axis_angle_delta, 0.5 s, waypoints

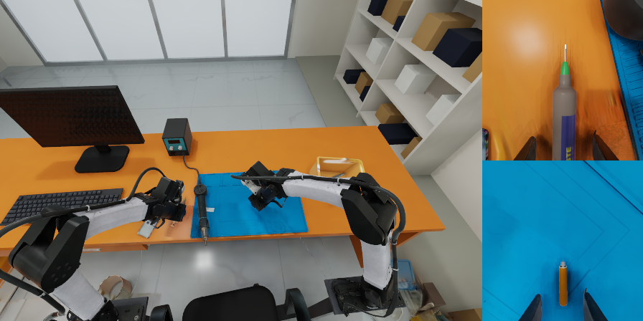R 342 -92 44, 28 21 -94, 62 -78 1, 33. L 339 226 18, 38 -12 -92, -30 -95 0, 44. Camera -78 -3 806, 64 -4 -76, -8 -100 -1

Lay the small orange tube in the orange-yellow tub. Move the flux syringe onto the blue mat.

right position: 0.0 0.0 0.0; gripper: 3.4
left position: 0.2 -0.1 -0.3; rotation: -0.32 -0.93 0.17 0.5; gripper: 4.4
